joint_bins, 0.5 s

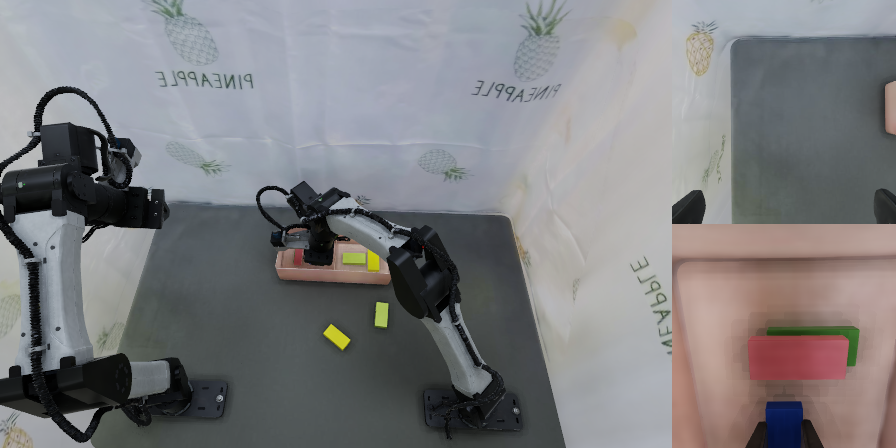R joints 44 135 112 -60 -6 -44, 332 41 25, 0 16 -99, 100 -2 0, 18. L joints 13 77 99 -85 7 12, 275 353 307, 46 -1 -89, -1 -100 1, 93. Camera -117 -14 926, 52 1 -85, 4 -100 2

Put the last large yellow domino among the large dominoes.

127 122 150 101 124 130 89 128 128 128 128 128 128 255
